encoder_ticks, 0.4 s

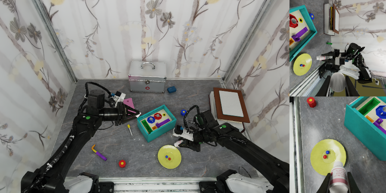R joints 25 64 42 -43 -30 -46, 188 -125 125, 10 60 -79, 98 -21 -3, 28. L joints -14 67 53 -17 61 -57, 256 94 281, 19 -94 -28, -4 -30 95, 25. Camera -127 59 881, 63 -1 -78, -1 -100 0
2330,2778,2528,1563,1706,1519,28,1894,2813,2646,1857,2744,1396,25

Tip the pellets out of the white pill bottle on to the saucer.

2173,2751,2779,1332,1881,1779,0,1625,2948,2705,1967,2692,1762,0
